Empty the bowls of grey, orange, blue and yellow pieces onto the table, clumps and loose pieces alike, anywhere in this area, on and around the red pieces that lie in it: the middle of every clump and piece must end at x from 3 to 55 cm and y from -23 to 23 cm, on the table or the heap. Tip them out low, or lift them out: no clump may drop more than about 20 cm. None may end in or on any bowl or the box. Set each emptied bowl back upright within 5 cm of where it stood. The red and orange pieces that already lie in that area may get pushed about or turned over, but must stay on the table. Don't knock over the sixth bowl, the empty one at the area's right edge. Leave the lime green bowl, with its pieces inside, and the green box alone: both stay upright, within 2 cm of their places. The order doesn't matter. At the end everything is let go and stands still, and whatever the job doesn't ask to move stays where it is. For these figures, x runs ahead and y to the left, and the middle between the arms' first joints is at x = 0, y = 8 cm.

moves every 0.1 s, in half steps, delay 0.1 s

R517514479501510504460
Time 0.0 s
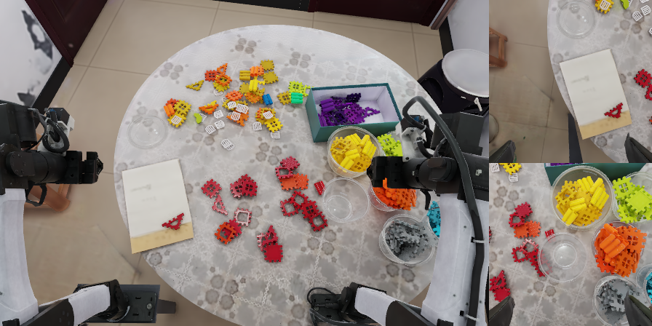C564 R585656322498589545600502502092 L410656323503589545600498498092

R534530460501520506460
R544536446504528510460
R541530443508528509470
R539530443508528511482
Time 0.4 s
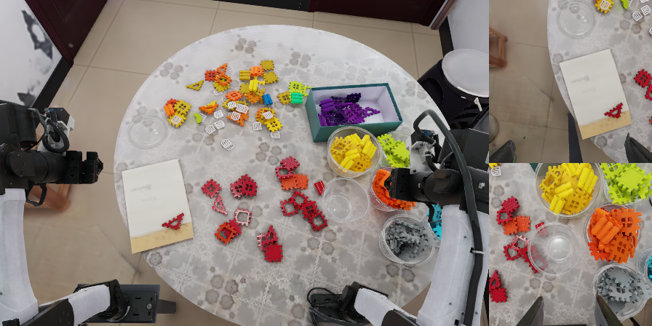C564 R591663315501590543599504490034 L410656323503589545600498498092

R538534447506528511500
R538536449506526511500
R538538449508524511500
R539536451508522511500
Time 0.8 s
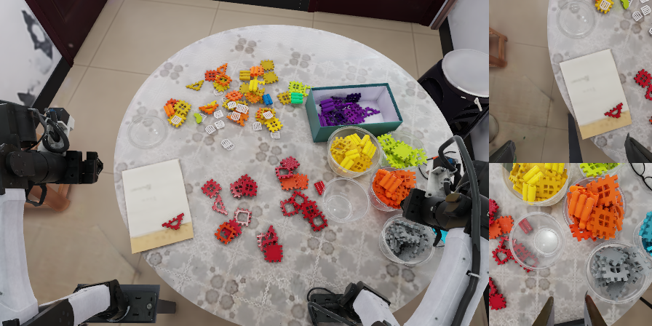C564 R599670304504590543595510470023 L410656323503589545600498498092

R537536452509522509500
R539538455509520509500
R537538455509520507500
R538540457509520507500
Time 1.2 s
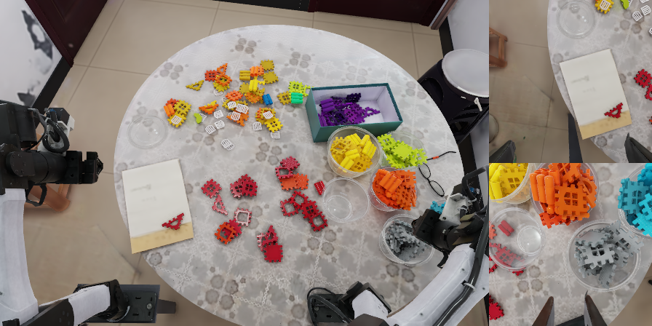C564 R607677295507590543586516452023 L410656323503589545600498498092

R538540457509520507500
R540540457509520507500
R540544461507520507500
R541548465507520507500
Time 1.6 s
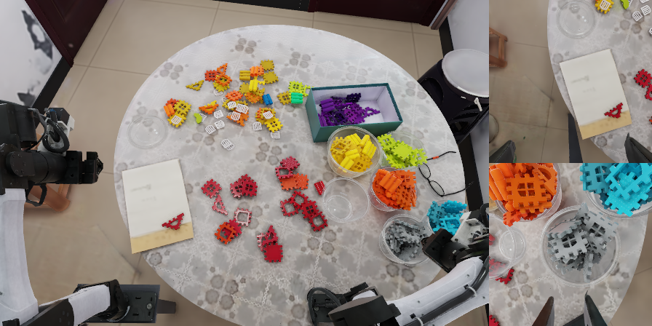C564 R615685286510590542576520438023 L410656323503589545600498498092

R537548468507518507500
R525534478507512505500
R518530489507510505500
R518530497507510503500
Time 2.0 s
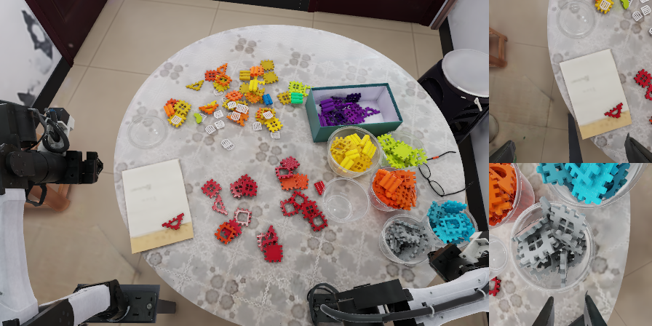C564 R621693280512590542567524430023 L410656323503589545600498498092

R516530497505510503500
R512528498505512505500
R510522498505512505500
R510518496505512505500
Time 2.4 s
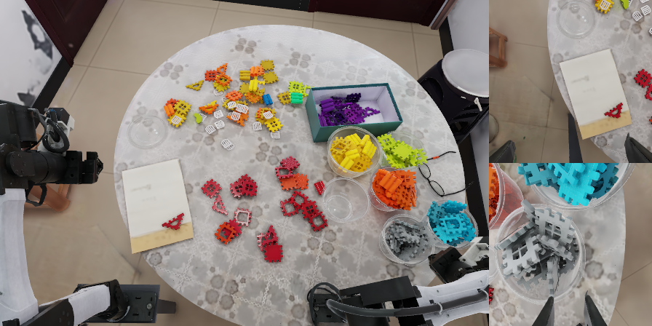C564 R623697279513590542564525427023 L410656323503589545600498498092

R508516499505510503500
R510516498505510503500
R508516499505510503500
R508514497505508503500
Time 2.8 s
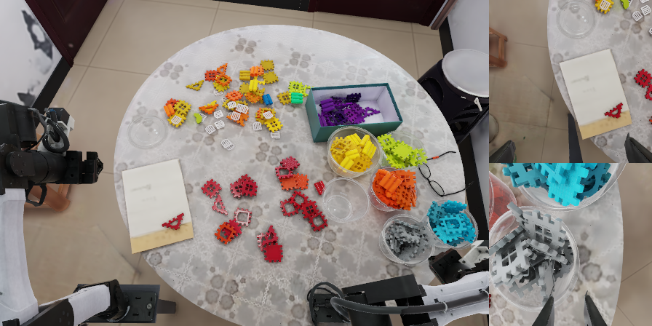C564 R625700278513590542560526425023 L410656323503589545600498498092

R504508499505506503500
R502504502504504501500
hold
hold
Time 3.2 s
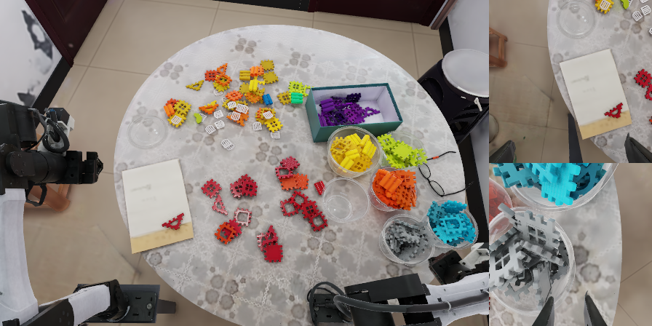C564 R626702278513590541559527423023 L410656323503589545600498498092

hold
hold
hold
hold
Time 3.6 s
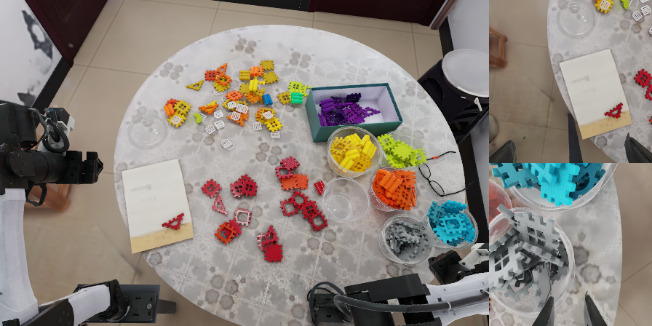C564 R626702278513590542558527423023 L410656323503589545600498498092

hold
R502504502
R503510504
R503514506
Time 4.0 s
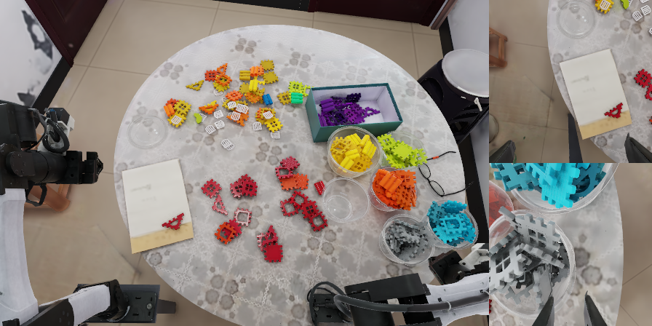C564 R626702278514589543558528423023 L410656323503589545600498498092

R503516508
R501518508
R501520508
R500520510
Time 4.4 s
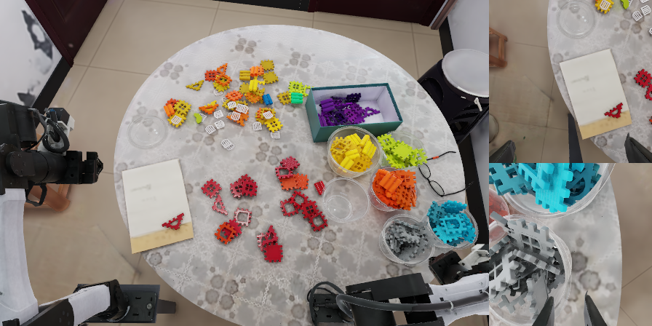C564 R627705278515589543557528422023 L410656323503589545600498498092

R500520512
R498516511
R497516509
R498516511
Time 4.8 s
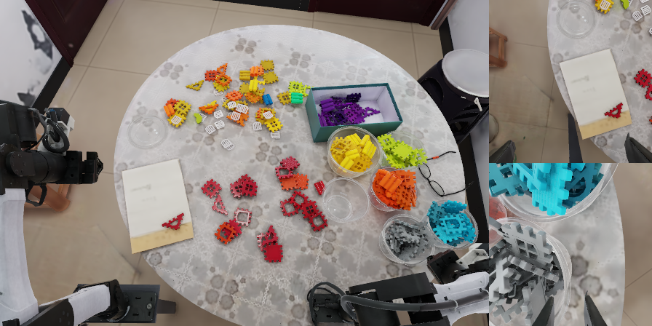C564 R628707280515589544557528423023 L410656323503589545600498498092

R498520511
R498520511
R497516507
R497516507
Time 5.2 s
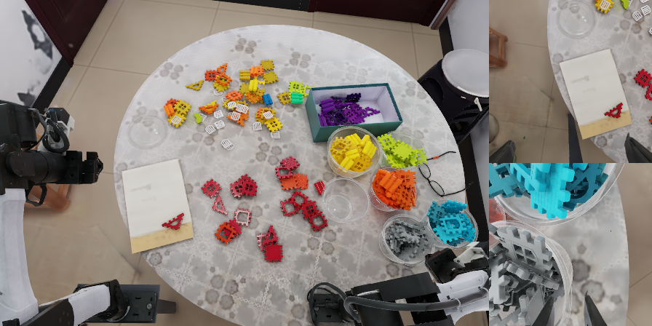C564 R628709281515588544557529423023 L410656323503589545600498498092

R499518506
R501520506
R501522504
R498516502
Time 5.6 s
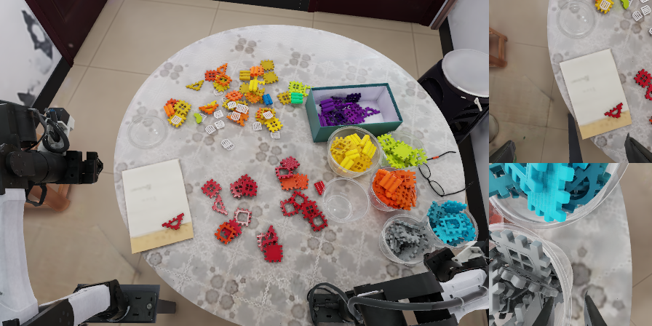C564 R629711282515588544557529423023 L410656323503589545600498498092

R499516504494498503500
R499518506
R499522508
R499524506
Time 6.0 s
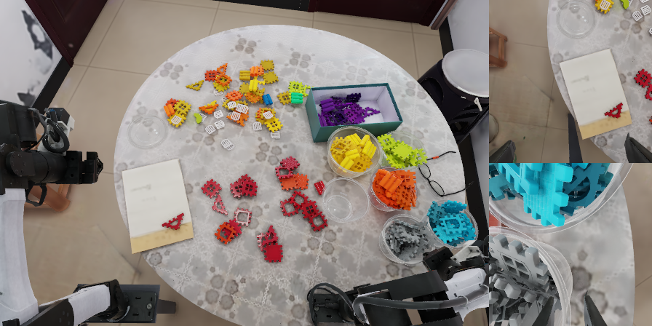C564 R629713283515588545557530423023 L410656323503589545600498498092

R499520504494498501500
R496516503494498503500
R496510501
R496508501
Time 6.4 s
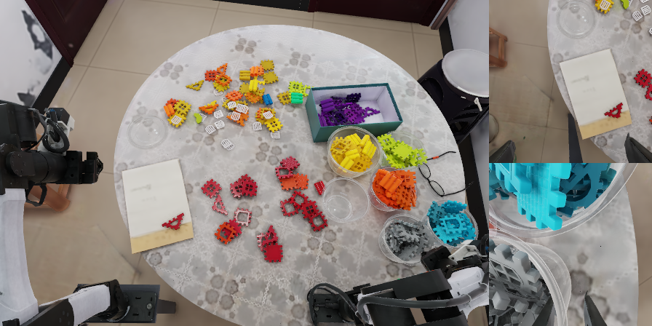C564 R630715284514588544556530423023 L410656323503589545600498498092

R498506500
R498506500
R498504500
hold
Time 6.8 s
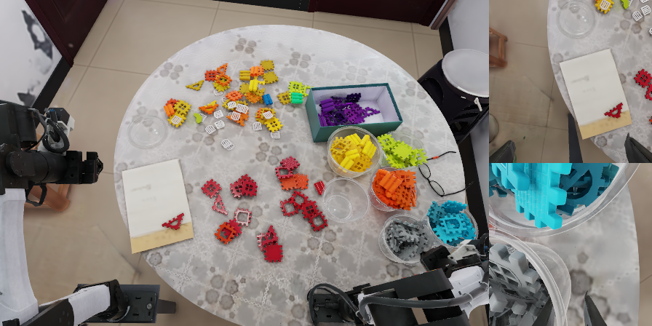C564 R629716284514589544556529423023 L410656323503589545600498498092

hold
hold
hold
R500500500500500500477
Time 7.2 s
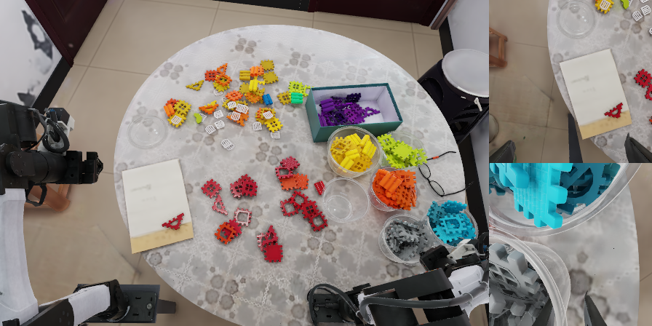C564 R629716284513589543557528423023 L410656323503589545600498498092

R500500500500500500477
R500500500500500500493
R500500500500500500493
R500500500500500500493
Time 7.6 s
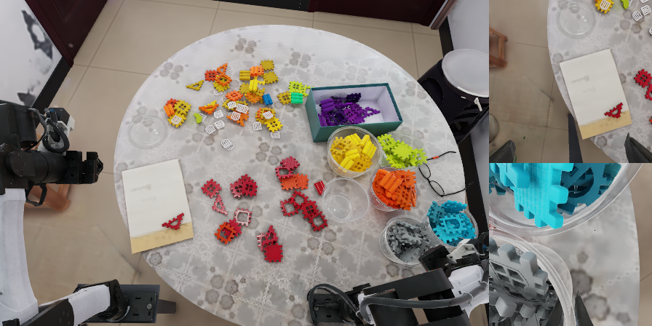C564 R629716284513589543557528423008 L410656323503589545600498498092

R497488496
R495476493
R495446495
R504416499501498494493
R510380515506486485493
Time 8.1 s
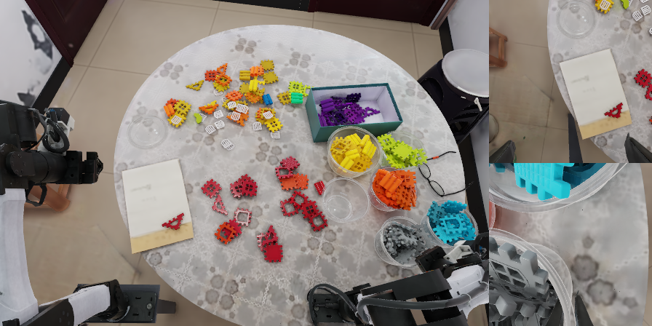C564 R625715282507591540555530422008 L410656323503589545600498498092

R506362525507474483493
R476370538509462482493
R451384550511452482493
R433418551512450486493
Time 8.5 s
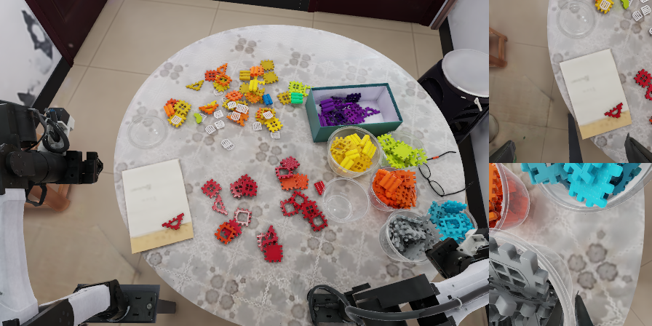C564 R621698285502592540564529429008 L410656323503589545600498498092

R433444551514454486493
R444464543513464490493
R440470540511464494493
R429478540510464496493
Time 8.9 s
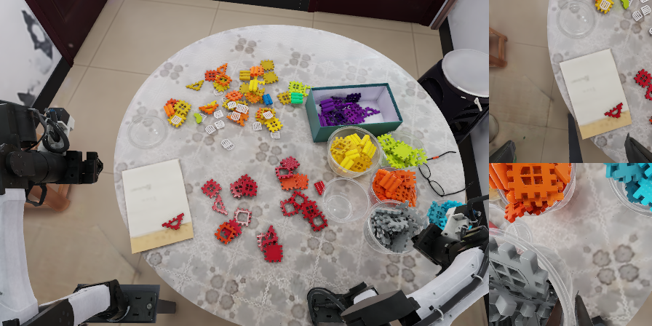C564 R610691291497591541580527446008 L410656323503589545600498498092

R433480537510466498493
R428484534510468498493
R420490533507470503493
R424492531507472503493
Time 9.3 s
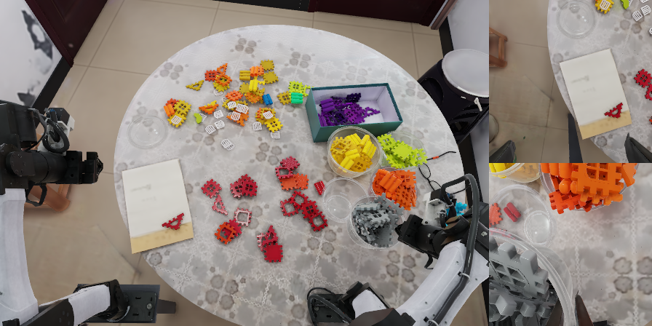C564 R599690298490590541590526465008 L410656323503589545600498498092

R426492530505474503493
R424494531505474503493
R428494530504476501493
R428494530504478501493
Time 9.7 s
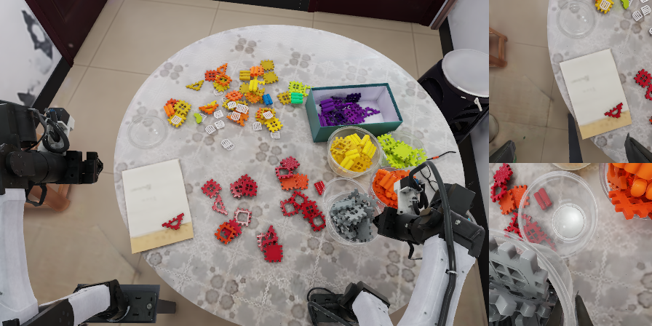C564 R587690302482590539595527482008 L410656323503589545600498498092

R426494530502476502493
R430494528503478504493
R430494530501478504493
R427492534502476502493
